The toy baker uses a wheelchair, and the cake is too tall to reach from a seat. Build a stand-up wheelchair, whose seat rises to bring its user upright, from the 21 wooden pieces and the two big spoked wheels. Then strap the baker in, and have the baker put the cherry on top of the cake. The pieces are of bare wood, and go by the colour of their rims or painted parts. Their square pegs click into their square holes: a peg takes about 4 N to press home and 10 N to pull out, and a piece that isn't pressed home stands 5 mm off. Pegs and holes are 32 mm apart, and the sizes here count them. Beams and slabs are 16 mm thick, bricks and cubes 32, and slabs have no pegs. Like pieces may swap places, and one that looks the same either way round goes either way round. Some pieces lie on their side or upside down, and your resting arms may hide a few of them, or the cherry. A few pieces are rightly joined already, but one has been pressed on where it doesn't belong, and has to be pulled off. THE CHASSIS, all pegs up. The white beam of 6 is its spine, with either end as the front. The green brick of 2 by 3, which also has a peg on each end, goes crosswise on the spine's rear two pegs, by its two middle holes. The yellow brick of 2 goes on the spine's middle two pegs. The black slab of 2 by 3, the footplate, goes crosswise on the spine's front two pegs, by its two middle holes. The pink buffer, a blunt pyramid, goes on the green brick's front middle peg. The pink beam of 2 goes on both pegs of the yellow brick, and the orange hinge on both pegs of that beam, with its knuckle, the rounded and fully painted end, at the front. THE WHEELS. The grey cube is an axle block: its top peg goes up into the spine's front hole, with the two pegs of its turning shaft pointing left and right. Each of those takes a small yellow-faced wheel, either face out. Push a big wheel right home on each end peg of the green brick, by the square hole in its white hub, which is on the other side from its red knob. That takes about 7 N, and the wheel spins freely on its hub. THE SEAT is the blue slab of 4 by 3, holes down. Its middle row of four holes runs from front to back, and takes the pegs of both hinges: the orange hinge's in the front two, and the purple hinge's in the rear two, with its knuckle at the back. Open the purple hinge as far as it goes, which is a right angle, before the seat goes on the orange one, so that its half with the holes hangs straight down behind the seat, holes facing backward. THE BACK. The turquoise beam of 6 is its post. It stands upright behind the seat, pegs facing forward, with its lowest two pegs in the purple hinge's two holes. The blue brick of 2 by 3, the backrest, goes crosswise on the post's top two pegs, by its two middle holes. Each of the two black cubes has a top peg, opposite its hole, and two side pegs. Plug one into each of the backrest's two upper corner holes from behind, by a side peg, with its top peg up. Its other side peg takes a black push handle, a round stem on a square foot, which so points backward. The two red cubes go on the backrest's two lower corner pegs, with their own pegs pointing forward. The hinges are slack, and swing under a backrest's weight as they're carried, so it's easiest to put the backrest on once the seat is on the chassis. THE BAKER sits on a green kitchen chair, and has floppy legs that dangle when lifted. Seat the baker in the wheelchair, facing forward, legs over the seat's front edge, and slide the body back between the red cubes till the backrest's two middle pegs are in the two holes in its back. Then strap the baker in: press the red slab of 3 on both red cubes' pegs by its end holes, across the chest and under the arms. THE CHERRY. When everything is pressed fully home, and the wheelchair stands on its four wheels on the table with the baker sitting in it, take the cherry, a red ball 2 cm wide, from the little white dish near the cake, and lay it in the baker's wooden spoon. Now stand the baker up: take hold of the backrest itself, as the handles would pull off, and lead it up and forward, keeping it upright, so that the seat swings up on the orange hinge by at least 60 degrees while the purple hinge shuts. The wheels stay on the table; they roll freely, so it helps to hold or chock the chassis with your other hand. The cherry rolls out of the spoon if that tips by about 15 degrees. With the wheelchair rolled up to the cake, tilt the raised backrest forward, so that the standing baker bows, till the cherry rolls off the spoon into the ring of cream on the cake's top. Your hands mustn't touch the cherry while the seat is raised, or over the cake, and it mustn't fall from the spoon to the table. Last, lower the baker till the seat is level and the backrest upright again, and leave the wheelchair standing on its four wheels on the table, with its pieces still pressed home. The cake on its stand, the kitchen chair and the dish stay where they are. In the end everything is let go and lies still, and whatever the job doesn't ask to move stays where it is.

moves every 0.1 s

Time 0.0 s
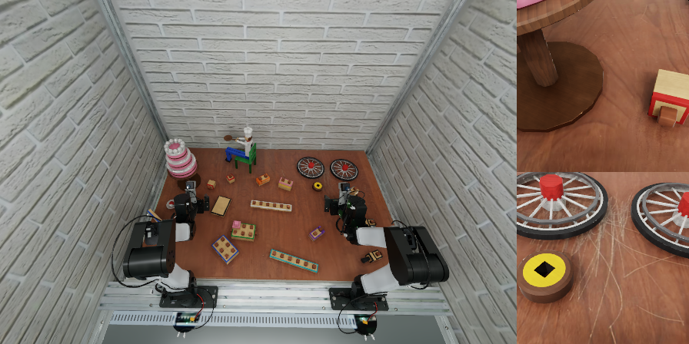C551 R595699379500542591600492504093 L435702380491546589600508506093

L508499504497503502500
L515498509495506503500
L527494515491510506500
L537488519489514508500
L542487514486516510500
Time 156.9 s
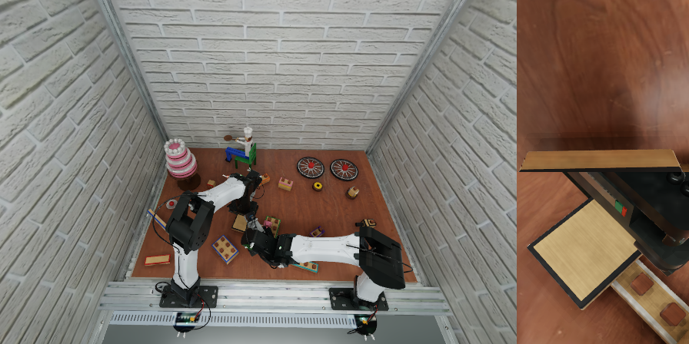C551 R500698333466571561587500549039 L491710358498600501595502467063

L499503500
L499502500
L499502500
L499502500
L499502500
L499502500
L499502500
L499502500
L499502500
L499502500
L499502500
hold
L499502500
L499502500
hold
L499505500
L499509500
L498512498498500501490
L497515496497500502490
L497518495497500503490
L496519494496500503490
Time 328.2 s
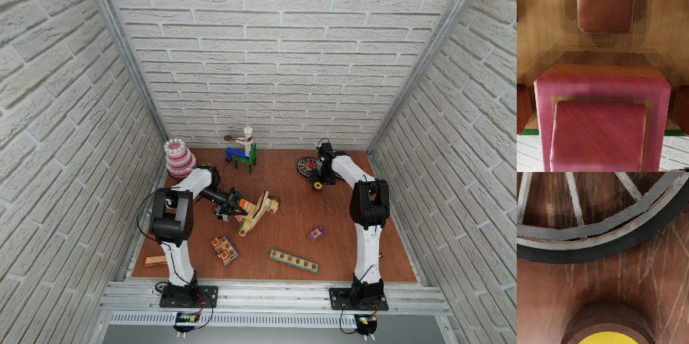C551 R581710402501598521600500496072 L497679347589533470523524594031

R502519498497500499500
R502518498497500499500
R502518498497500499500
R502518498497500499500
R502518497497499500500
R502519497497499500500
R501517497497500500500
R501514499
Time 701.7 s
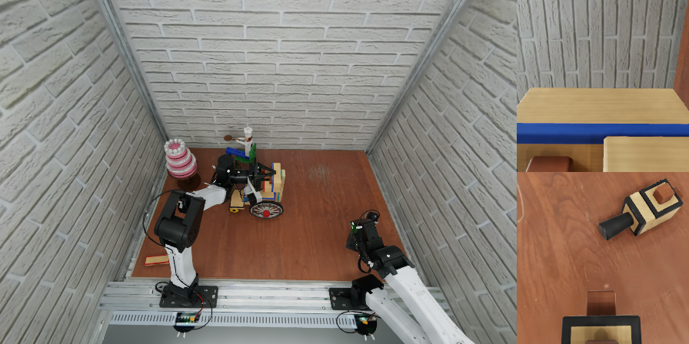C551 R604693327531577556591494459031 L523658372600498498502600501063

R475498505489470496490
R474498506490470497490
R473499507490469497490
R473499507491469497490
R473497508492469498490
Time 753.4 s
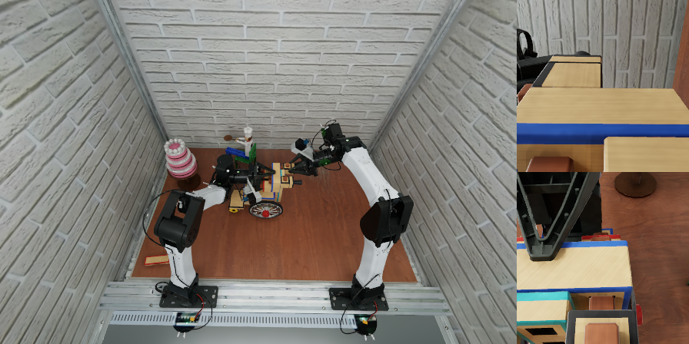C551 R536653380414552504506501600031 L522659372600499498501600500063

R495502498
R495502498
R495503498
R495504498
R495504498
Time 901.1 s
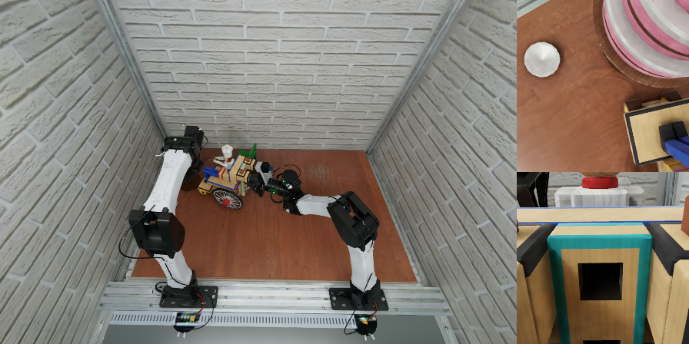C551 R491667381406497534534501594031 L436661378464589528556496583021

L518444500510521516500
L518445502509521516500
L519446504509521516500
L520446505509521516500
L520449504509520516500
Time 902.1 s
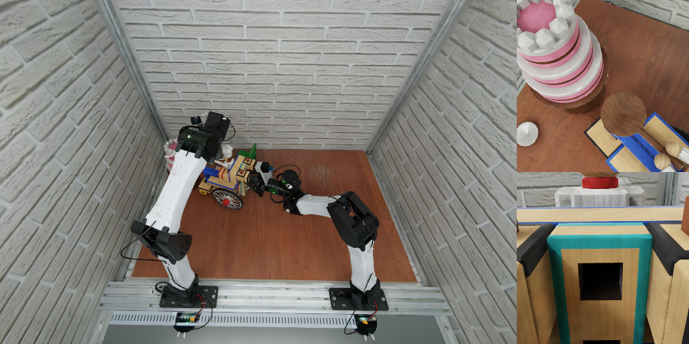C551 R491667381406497534534501594031 L455633381462571560589511544021

L502483500504504506500
L498488500503501503500
L498489500504500502500
L498489500504500501500
L499489500504500501500
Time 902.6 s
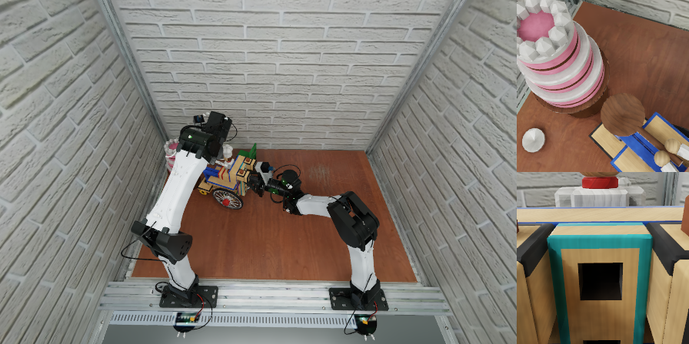C551 R491667381406497534534501594031 L455633381461570560590515541021

L499489500504500500500
L499489500504499500500
L499489500504499500500
L499489500505499500500
L499488500505499500500
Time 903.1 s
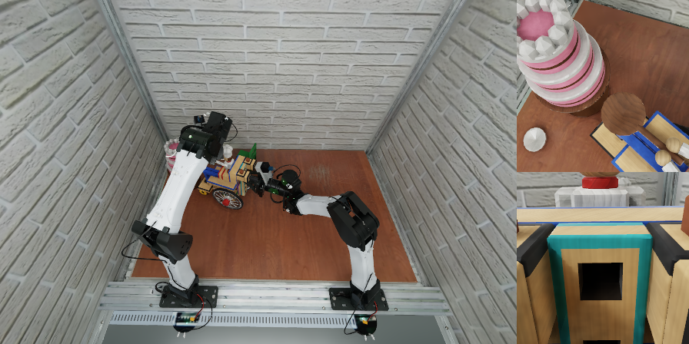C551 R491667381406497534534501594031 L455633381460570560590516541021

L499487500505499500500
L499487500505499500500
L499487500505499500500
L499487500505499499500
L499487500505499499500
L500489500505500499500
L500491500504500500500
L500492500504500500500
L500492500504500500500
L500492500504500500500
L500492500504500499500
L500492500504500499500
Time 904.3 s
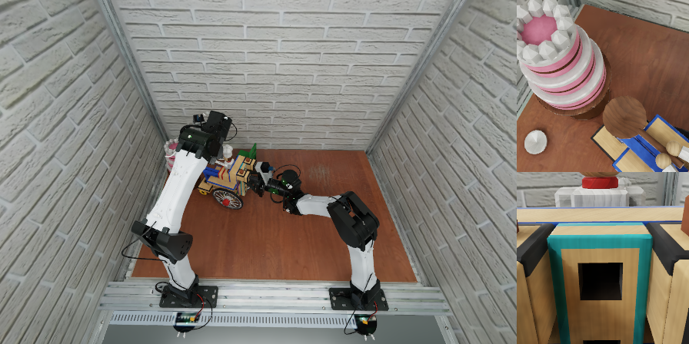C551 R491667381406497534534501594031 L455632381460569560590516541021

L500492500504500499500
L500492500503500499500
R499500499500501500490 L500492499503500499500
L500492499503500499500
R500500499500503500490 L500492499503500499500
R500500499500505500490 L500492499503500499500
R500500499500506500490 L500492499503500499500
R501500499500506500490 L500493499503500499500
R502500499500505500490 L500493499503500499500
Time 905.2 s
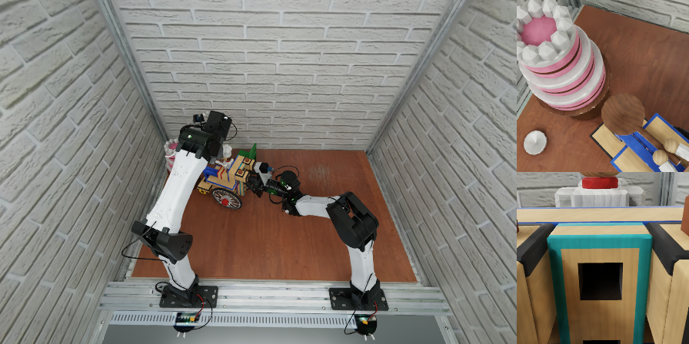C551 R490667381407496536536501593031 L455632382460569561590516541021

R503500499500505500490 L500493499503500499500
R503500499500504500490 L500493499503500500500
R504500499500504500490 L500493499503500499500
R504500499500502499490 L500493499
R504500499 L499494499
R504500500 L500494499
R504500499 L500494499
R504500499 L499494499
R504500499 L499494499
R504500499 L499494499
R504500499 L500494499
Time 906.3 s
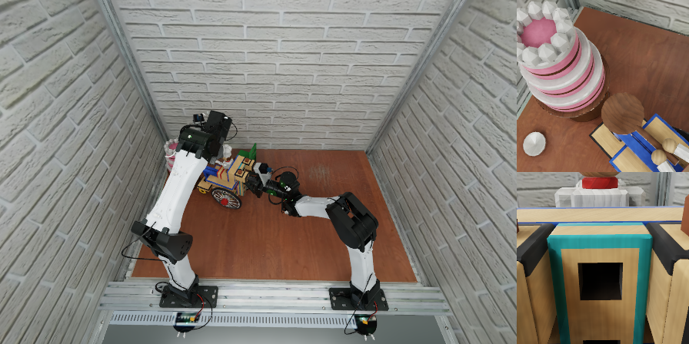C551 R490667380407496538538501593031 L455631382460568561590515541021

R504500499 L499494499
R503500499 L500495499
L499495499
L500496499
L500496499
L500496499
L500496499
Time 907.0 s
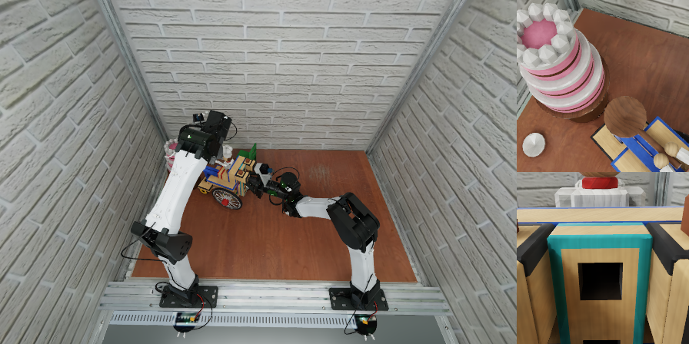C551 R491667380408496538538501592031 L455631382460568562590515542021

L500496499
L500496499
L500496499
L500497499
L500497499
hold
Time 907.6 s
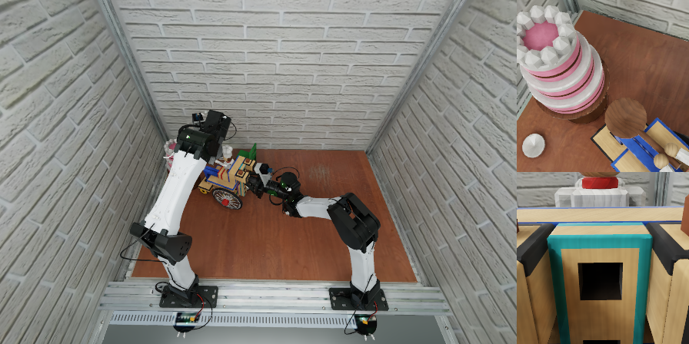C551 R491667380408497538538501592031 L455630381461568562590514542021

hold
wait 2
L499508505498501498500
L498514510496502495500
L497524516493504491500
L497534521490506487500
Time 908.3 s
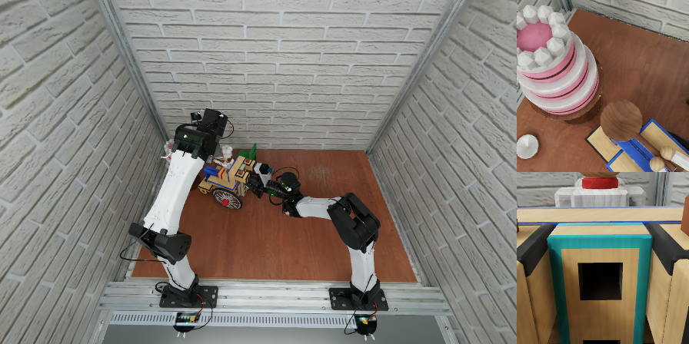C551 R491667380408497539539501592031 L454630383465570563591510540021

L498540524489507486500
L503546526487508487500
L505546526488508489500
L506542524490507491500
L505533517493505494500
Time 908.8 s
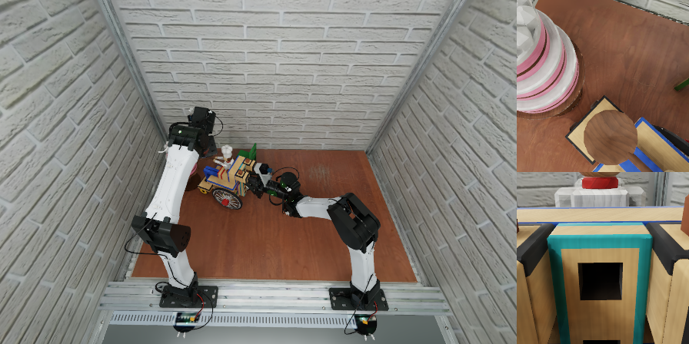C551 R491667380408497539539501592031 L452640390477578558594502535021

L503529515495504495500
L501528514495503497500
L500525513495502497500
L499524512496501498500
L500526512495501498500
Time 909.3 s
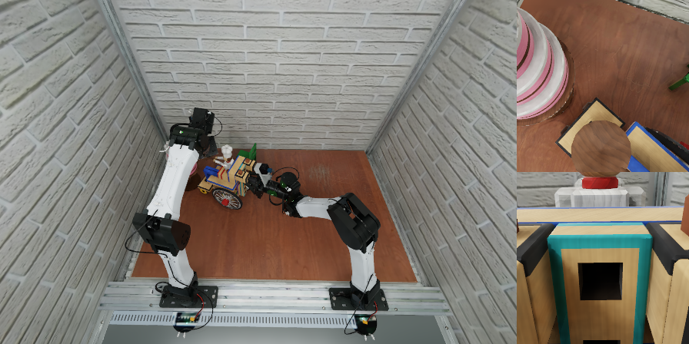C551 R491667380408497539539501592031 L453643393480579558594500533021

L499526511495501498500
L498525510495501499500
L498526510495501499500
L498526510495501499500
L498526510495501499500
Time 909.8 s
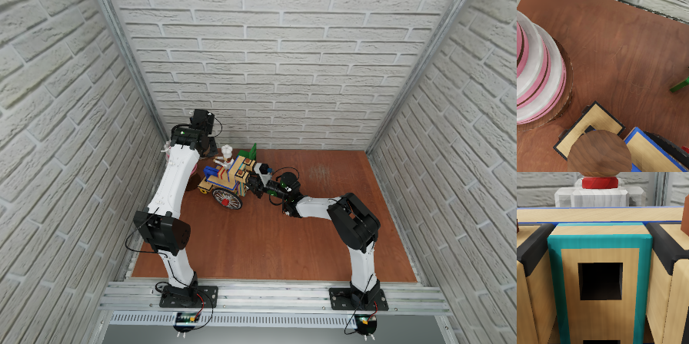C551 R491667380408497539539501592031 L452645394480579558594500533021

L499524509495501498500
L499523507495501498500
L500522506495501498500
L499521505495500499500
L499520505495500499500
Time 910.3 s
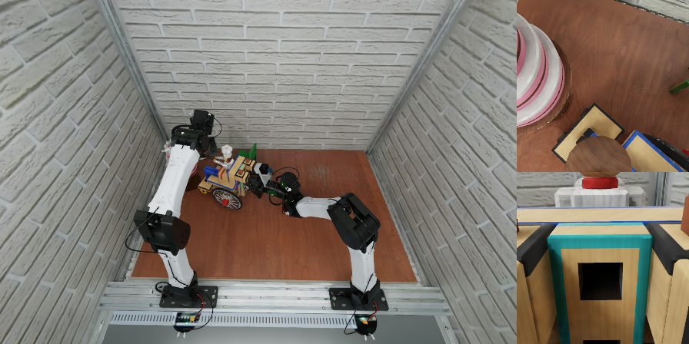C551 R491667380408497539539501592031 L452646395481579558594499533021

L499520505495500499500
L499520505495500499500
L499520505495500499500
L499520505495500499500
L500518504495501499500
L500512502497501499500
L501504500
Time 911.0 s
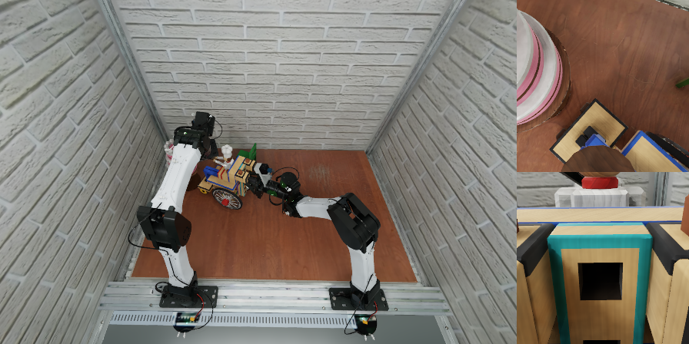C551 R491667380408497539539501592031 L452652396481582554594500533021

hold
L500498499
L500498499
L500498499
L500497499
L500497499
L500497499
L500497499
L500497499
L500497499
L499497499
L499497499
L499497499
L500497499
L500497499
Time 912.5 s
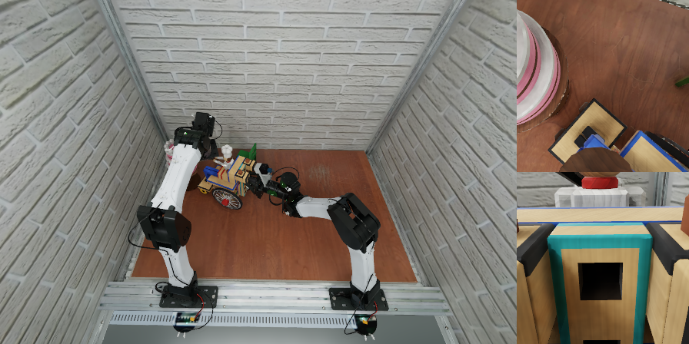C551 R491667380408497539539501592031 L452652397482582554595500532021

L499497499
L498497500
L498498500
L498497500
L499497500501500500514
L500497500501500500513
L500497500501500500508
